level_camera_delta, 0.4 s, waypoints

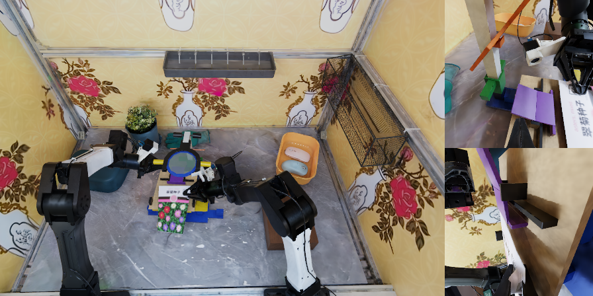R -117 814 469, -93 37 2, 37 93 -3, 9. L -213 777 567, 92 36 12, 14 -3 -99, 0. Camera 902, 1 76 65, 100 -1 0

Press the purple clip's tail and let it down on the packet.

R500500500489500500495 L534518506501500501500
